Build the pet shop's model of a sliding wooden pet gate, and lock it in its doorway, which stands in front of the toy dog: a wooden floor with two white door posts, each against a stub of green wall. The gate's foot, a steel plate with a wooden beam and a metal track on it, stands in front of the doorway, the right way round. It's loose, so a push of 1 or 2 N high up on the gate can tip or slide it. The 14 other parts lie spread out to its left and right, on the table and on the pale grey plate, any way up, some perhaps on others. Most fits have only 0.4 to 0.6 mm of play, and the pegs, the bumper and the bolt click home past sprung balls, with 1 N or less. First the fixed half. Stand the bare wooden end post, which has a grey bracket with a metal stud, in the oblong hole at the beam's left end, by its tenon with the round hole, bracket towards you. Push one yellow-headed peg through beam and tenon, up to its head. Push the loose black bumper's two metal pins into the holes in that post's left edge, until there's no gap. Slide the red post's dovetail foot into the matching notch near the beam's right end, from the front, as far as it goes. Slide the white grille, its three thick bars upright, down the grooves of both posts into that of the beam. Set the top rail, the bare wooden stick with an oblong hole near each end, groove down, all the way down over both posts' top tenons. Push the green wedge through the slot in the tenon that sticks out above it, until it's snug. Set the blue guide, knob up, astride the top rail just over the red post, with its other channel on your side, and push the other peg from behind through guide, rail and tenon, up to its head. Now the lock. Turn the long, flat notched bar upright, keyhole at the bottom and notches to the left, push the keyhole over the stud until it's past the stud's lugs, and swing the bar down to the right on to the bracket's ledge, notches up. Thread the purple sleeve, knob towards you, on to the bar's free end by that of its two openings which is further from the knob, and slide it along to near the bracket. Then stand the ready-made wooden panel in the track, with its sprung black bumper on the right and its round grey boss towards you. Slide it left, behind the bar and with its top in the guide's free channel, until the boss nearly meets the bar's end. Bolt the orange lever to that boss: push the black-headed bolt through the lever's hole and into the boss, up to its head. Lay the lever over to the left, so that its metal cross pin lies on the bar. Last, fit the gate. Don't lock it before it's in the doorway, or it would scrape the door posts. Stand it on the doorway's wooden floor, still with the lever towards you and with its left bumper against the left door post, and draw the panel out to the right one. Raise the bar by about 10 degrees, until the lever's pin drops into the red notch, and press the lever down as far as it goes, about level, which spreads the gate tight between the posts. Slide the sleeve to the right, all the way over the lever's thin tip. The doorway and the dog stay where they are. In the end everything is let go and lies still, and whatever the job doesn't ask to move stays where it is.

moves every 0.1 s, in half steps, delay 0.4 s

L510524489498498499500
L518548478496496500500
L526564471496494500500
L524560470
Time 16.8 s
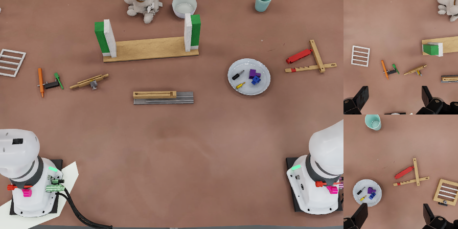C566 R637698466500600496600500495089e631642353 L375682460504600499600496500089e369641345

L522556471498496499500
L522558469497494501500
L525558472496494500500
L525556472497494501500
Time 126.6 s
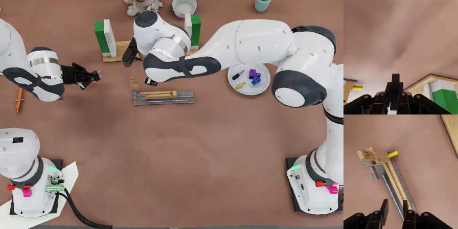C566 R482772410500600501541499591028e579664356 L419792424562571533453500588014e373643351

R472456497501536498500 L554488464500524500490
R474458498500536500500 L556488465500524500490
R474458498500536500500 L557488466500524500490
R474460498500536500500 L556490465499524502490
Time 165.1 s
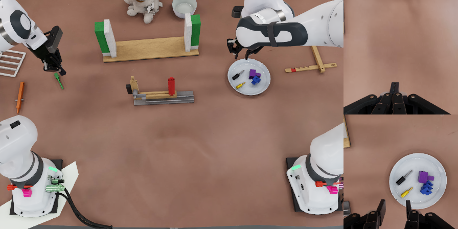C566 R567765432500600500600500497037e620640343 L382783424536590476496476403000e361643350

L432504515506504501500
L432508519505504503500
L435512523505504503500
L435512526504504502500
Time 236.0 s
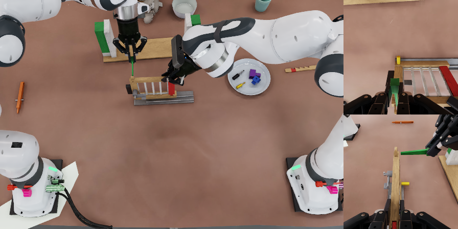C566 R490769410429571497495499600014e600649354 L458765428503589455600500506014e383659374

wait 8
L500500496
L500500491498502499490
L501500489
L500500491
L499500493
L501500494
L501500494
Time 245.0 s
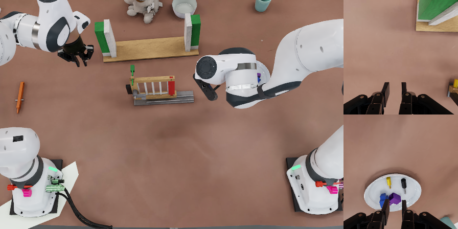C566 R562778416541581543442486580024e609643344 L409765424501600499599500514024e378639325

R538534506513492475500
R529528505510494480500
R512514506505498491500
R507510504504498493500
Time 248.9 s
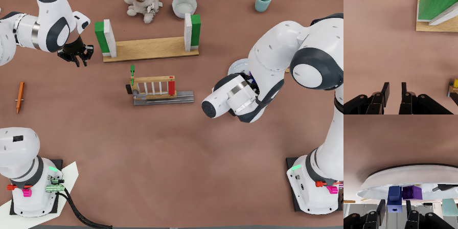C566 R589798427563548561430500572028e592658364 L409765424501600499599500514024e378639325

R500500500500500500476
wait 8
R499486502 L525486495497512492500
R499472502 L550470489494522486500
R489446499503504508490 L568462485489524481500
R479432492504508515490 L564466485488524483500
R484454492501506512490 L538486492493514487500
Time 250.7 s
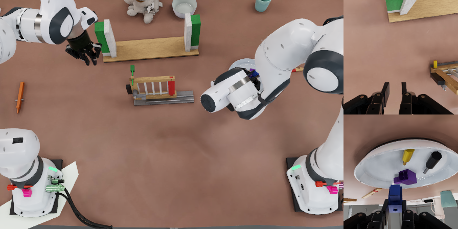C566 R586786427561551560433493574024e598651356 L422758421513599491599487495024e377639325

R459462484511518532490 L566492489488528480500
R460468486510518530490 L570492486488526480500
R455468486512516530490 L572492487488528480500
R454470485512516530490 L569494488488528480500
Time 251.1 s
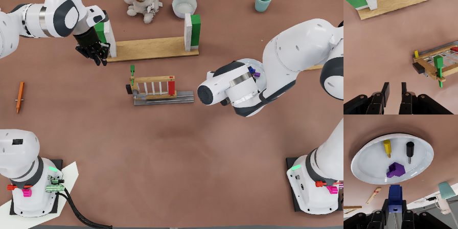C566 R578777425556558558445474579024e604646349 L435755418523595481593472478024e377639331

R456474485511516532490 L569496488488528480500
R457474487511518532490 L571498489488528478500
R454474488512516530490 L571502489488528480500
R455476486512516530490 L571504489488528480500
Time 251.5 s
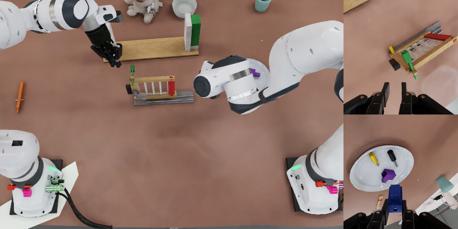C566 R569771422549565557463456582024e608643343 L449753414531589467582457462024e378641340

R456480485511516532490 L571508489488528480500
R457478487511516532490 L568512490488526480500
R457480487512516530490 L566520489488526483500
R454482485512516530490 L565526490488526483500
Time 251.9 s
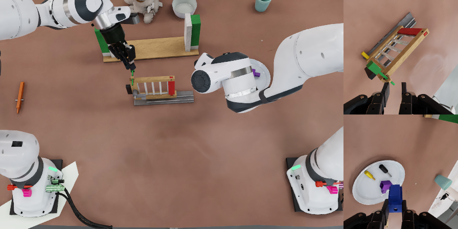C566 R559766420541571558486443581024e611641339 L464753411536581453565442450024e380645353

R455484486512518530490 L538520497494516490500
R455484486511518532490 L510508503
R455484486512516530490 L492498503
R454484488513516531490 L496500498
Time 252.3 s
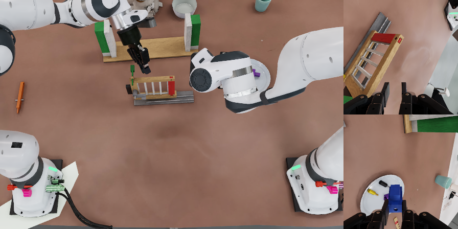C566 R550762418531574560510435576024e613640336 L477756407536571439545430445024e382652365

R456486489513516531490 L501508498
R454488488512516533490 L499508502
R456488489513516531490
R454488488513516531490
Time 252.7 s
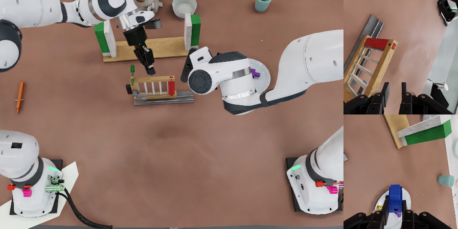C566 R541759415522575563534434567024e613640334 L479756407536570438543429444024e383655369

R454492490512516530490
R453494492512516530490
R453494492513516531490
R453496487513516531490
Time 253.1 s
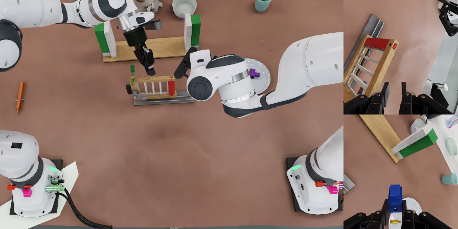C566 R532757413513573568557439555024e613640334 L479757408536570438543429445024e384655369

R454498488513516531490
R453498492512516530490
R453500492513516531490
R454500490513516531490
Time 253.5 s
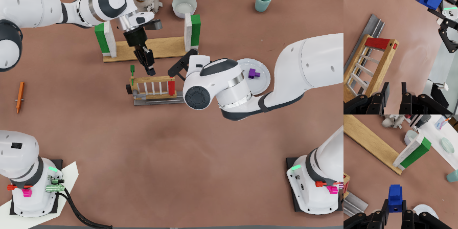C566 R522756411505568573576450542024e611641334 L479757408536570438543429445024e384655369

R454508488513516531490
R454512490513516531490
R456516494512516529490
R463518493511514523490
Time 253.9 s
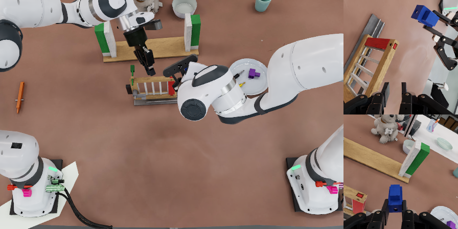C566 R513756409499562578590467528024e606642337 L479757408536570438543429445024e384655369

R470514494509510518490
R484506496504504509490
R487504498503504508490
R487504498504506511490
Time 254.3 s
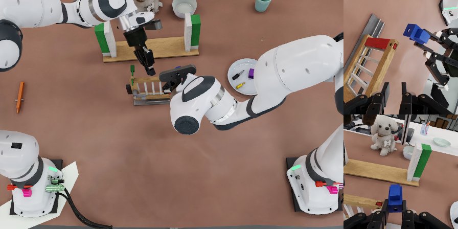C566 R505759407496555583598485515024e600645340 L479757408536570438543429445024e384655369

R484508496504506509490
R485510495504504509490
R486504497504504509490
R487504498504504509490
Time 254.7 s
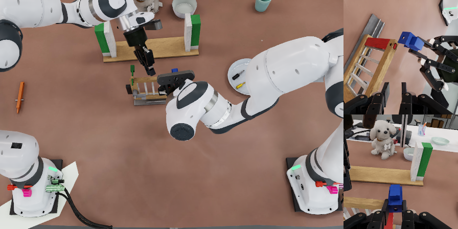C566 R502761406495552585599492510024e596647342 L479757408536570438543429445024e384655369

R487506498504504506490
R489502499
hold
hold
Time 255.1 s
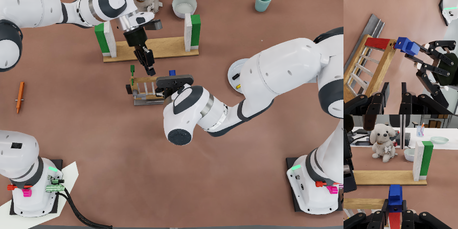C566 R499763406495549587600498507024e593649343 L479757408536570438543429445024e384655369

hold
hold
R503502499496502498490
R504508500494504499490
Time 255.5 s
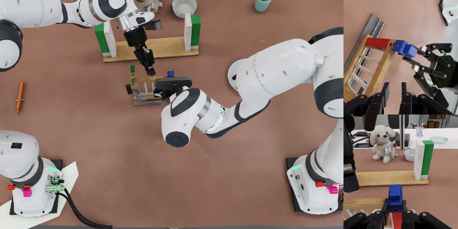C566 R498763405495549587600500506024e592650344 L479757408536570438543429445024e384655369

R502510501494502499490
R499512502
R500512500
R498512499
R497506501
R497502501
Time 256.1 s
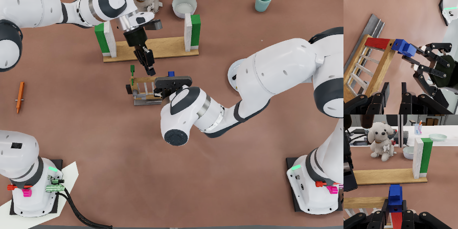C566 R498765405497551586600499505024e592650344 L479757408536570438543429445024e384655369

hold
hold
hold
hold
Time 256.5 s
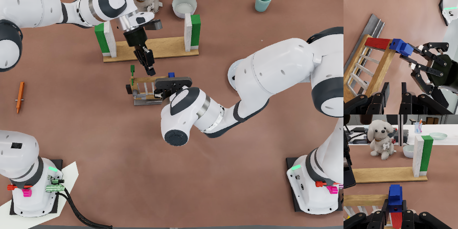C566 R498766405497551586600499505024e591651345 L479757408536570438543429445024e384655369

R500504500
R500508500
R500512500
R498512499
R498510499
R498508499
R499508502
R499508502
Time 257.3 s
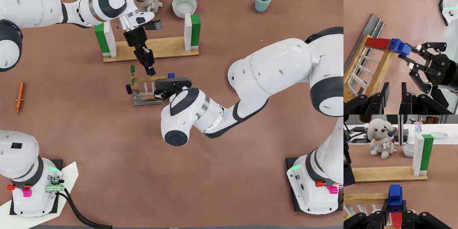C566 R498768405496551586600499505024e590651345 L479757408536570438543429445024e384655369

R499504502
hold
hold
hold
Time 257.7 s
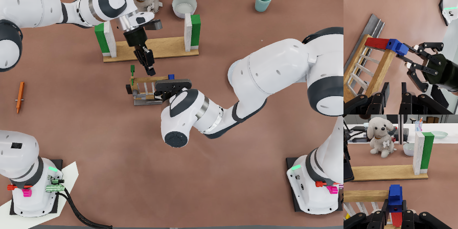C566 R498769405496551586600499505024e589652346 L479757408536570438543429445024e384655369

R500502500500500500514
R500502500500500500511
R500502500500500500511
hold
R500496500
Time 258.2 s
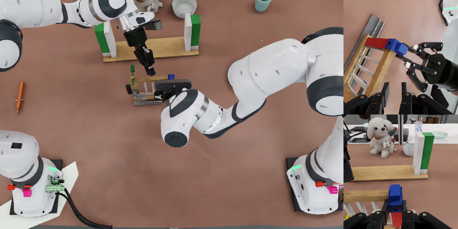C566 R498769405496551586600499505024e589652346 L479757408536570438543429445024e384655369

hold
hold
hold
hold
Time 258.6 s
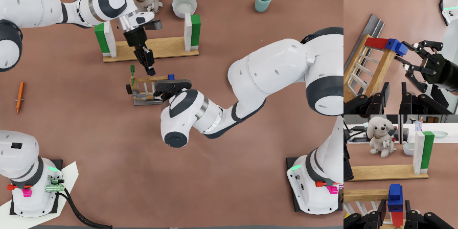C566 R498770405496551586600499505035e589652345 L479757408536570438543429445024e383653367

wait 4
R500490482 L474488507505494507500
R501478467 L447478511512488513500
R510470454497504501500 L427476515517486515500
R520470456495506502500 L430486510517484515500
R542484488486514506500 L434500511516484517500
R559492512478520509500 L431502512516486517500
R567504527474520512500 L430502514517486515500
R563508523474520512500 L432506515517484515500
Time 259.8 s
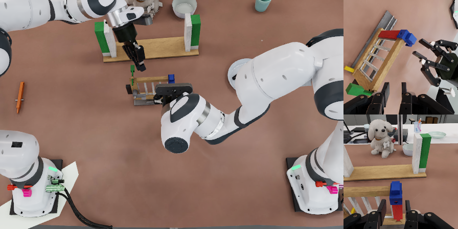C566 R500765398498552585600500503035e593649342 L466753411533579449556440443024e381647357

R562516515477520511500 L430510514517484515500
R558516518477520511500 L430508514516486517500
R560518519477520511500 L430510514516486517500
R560518519475520510500 L430512514516486517500
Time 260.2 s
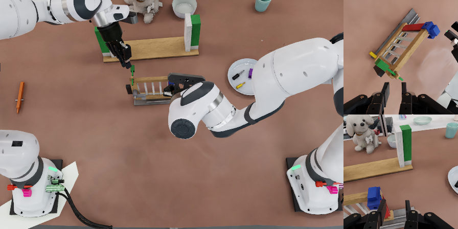C566 R513764401505566575599508487035e602644339 L452753414528588462569454444024e379642346

R558518518477520511500 L431516512517486515500
R558522518477520511500 L430518514517484515500
R559524516477518511500 L430520514517484515500
R556522517477518511500 L432520515516486517500
